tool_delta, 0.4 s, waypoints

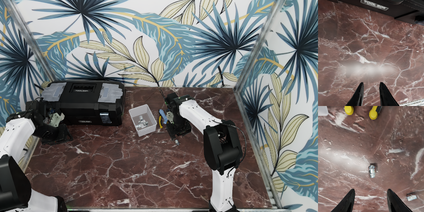R 101 804 455, 2 100 -2, 92 -1 39, 51. L -395 751 404, 27 93 24, 95 -30 11, 27. Camera 880, 1 78 62, 100 -1 0

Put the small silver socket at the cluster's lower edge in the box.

R497504545501501495501 L500500500500500500499
